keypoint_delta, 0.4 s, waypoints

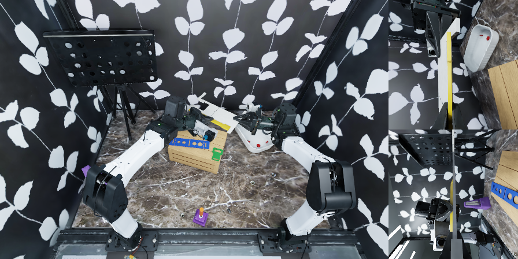R 180 568 517, -98 1 21, 0 100 -3, 4. L 70 563 507, 83 34 44, -21 92 -32, 4. Camera 871, 1 78 63, 100 -1 0

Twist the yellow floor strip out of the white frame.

R497502500499505493499496493 L514461524458578441465598451
